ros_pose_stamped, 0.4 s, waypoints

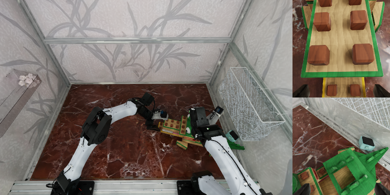R 251 -376 204, 52 -59 -62, -74 -67 2, 81. L 341 -142 56, -18 -70 -69, -96 28 -4, 84. Camera -130 -57 876, 64 0 -77, 0 -100 -1
right_pose: {position: {x: 0.2507, y: -0.3763, z: 0.2038}, orientation: {x: 0.823, y: -0.361, z: 0.398, w: 0.184}}
right_gripper: {position: 0.0810}
left_pose: {position: {x: 0.3411, y: -0.1420, z: 0.0563}, orientation: {x: 0.544, y: -0.740, z: 0.251, w: 0.305}}
left_gripper: {position: 0.0836}

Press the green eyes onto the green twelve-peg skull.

right_pose: {position: {x: 0.2505, y: -0.3763, z: 0.2033}, orientation: {x: 0.825, y: -0.359, z: 0.396, w: 0.184}}
right_gripper: {position: 0.0801}
left_pose: {position: {x: 0.3411, y: -0.1400, z: 0.0303}, orientation: {x: 0.556, y: -0.736, z: 0.235, w: 0.306}}
left_gripper: {position: 0.0433}
